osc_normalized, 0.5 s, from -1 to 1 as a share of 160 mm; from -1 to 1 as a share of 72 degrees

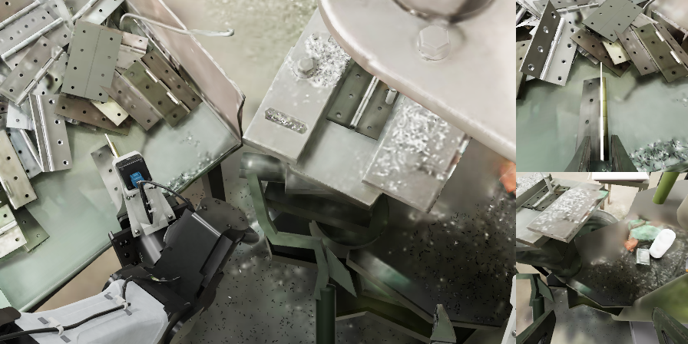R 187 -171 694, 83 3 -56, 4 -100 1, 92. L 309 225 525, 69 56 -46, 60 -80 -9, 20. Camera 62 27 1297, 37 6 -93, 16 -99 0

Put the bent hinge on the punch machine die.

[0.000, 0.000, 0.000, 0.000, 0.000, 0.000, -1.00, -0.003, -0.001, 0.000, 0.003, -0.003, -0.001, 1.00]
